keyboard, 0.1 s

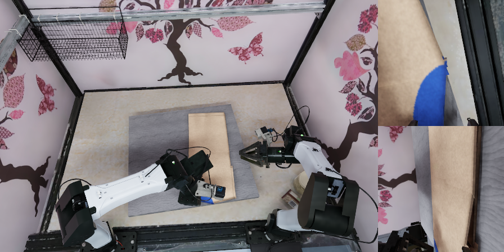R 195 757 361, -91 37 19, 37 93 -1, 34. L 22 787 210, 33 94 -10, -19 -4 -98, 41. Camera 922, -1 84 54, 100 1 0

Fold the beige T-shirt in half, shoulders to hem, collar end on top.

L> d1 f2
